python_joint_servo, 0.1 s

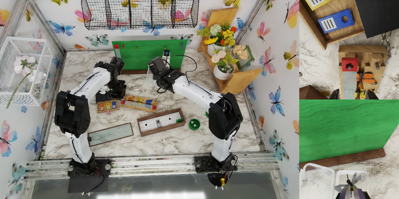R joints 35 111 89 -27 36 35, 454 -74 167, 77 -13 -62, -18 -98 -2, 22. L joints -20 113 90 -66 11 -97, 342 154 84, -3 -17 -98, 98 -22 0, 30. Camera -91 16 901, 45 -1 -89, -3 -100 0
right.servo_j([0.613, 1.930, 1.547, -0.466, 0.622, 0.615])
right.gripper.move(0.022)
left.servo_j([-0.349, 1.972, 1.570, -1.149, 0.194, -1.700])
left.gripper.move(0.030)

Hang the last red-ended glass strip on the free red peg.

right.gripper.move(0.018)
left.servo_j([-0.352, 1.971, 1.562, -1.147, 0.188, -1.698])
